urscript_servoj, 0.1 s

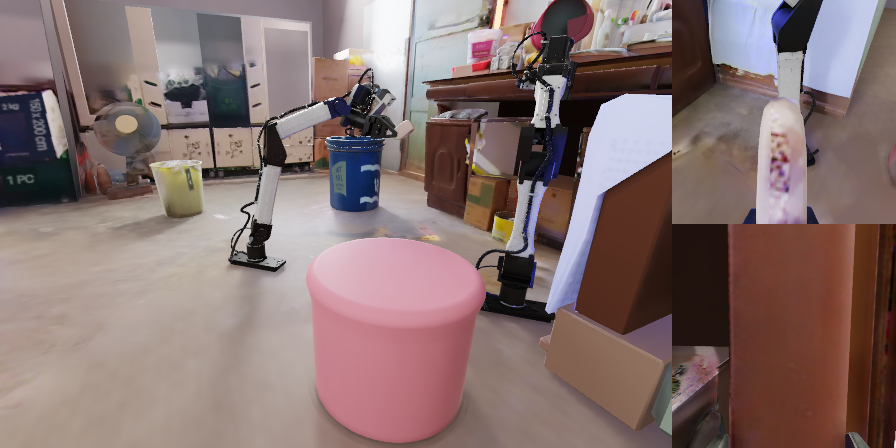R joints -8 91 132 -42 17 -90, 394 -505 589, 91 -42 -2, 2 0 100, 55. L joints -51 104 125 -49 55 23, 170 -30 443, -33 -91 -27, -94 34 1, 18. Camera -900 -239 512, 88 34 -32, 36 -93 0
servoj([-0.1459, 1.5887, 2.3057, -0.7409, 0.2931, -1.5704]) # right
rq_move(107) # right
servoj([-0.8899, 1.8151, 2.1780, -0.8546, 0.9655, 0.4064]) # left
rq_move(206) # left

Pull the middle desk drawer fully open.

servoj([-0.0956, 1.5383, 2.2513, -0.7381, 0.3263, -1.5702]) # right
rq_move(219) # right
rq_move(255) # left
